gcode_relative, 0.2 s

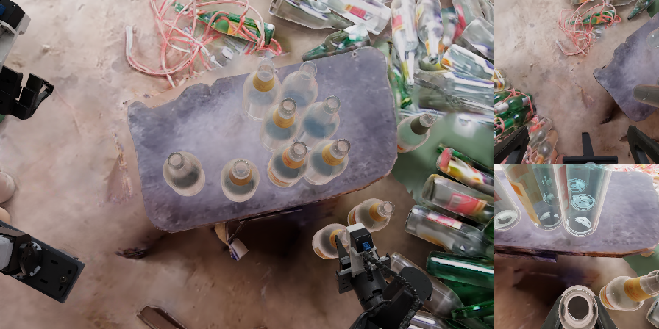R 309 -230 52, 60 59 -54, 70 -71 -1, 28. L 278 350 313, 45 -1 -89, -2 -100 0, 93. Camera 168 -89 1078, 18 9 -98, 45 -90 0

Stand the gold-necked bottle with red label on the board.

T1 G91 G1 X0.3 Y0.1 Z1.5 A0.0 B0.0 C0.0 S0.0
